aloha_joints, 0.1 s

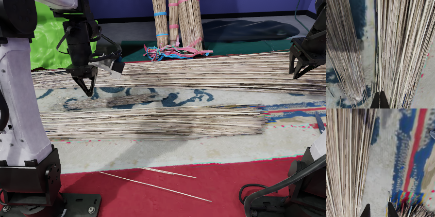R joints -20 108 91 -65 -4 62, 366 -372 110, 16 3 -99, -98 -13 -16, 18. L joints -1 112 88 -80 2 85, 313 245 77, -23 -2 -97, -97 -9 23, 0. Camera -164 6 432, 75 3 -66, 2 -100 -2
[-0.009, 1.961, 1.544, -1.394, 0.028, 1.479, 0.00, -0.357, 1.882, 1.582, -1.141, -0.076, 1.087, 0.20]

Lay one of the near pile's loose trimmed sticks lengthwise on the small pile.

[-0.009, 1.957, 1.528, -1.379, 0.028, 1.479, 0.15, -0.357, 1.882, 1.582, -1.141, -0.076, 1.087, 0.20]
